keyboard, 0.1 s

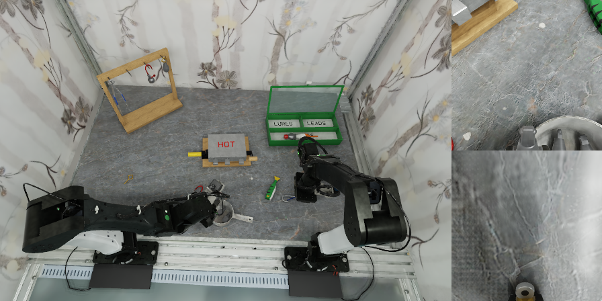R 282 889 355, 0 100 1, -9 1 -100, 11. L -25 834 313, 52 62 58, 72 3 -69, 18. Camera 903, 1 85 53, 100 -1 0

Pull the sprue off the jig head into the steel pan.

R> x11 L> d1 f1 s3 x18
